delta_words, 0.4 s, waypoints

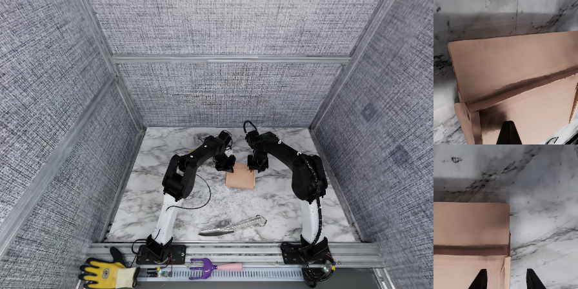R 202 823 499, 0 100 -1, 99 0 -13, 36. L 80 831 502, 48 87 -9, 86 -49 -13, 0. Camera 881, 0 77 64, 100 0 0

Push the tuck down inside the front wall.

R right 3 down 7 near 8 tipnear 1 open 1 L left 2 down 5 near 2 tipleft 1
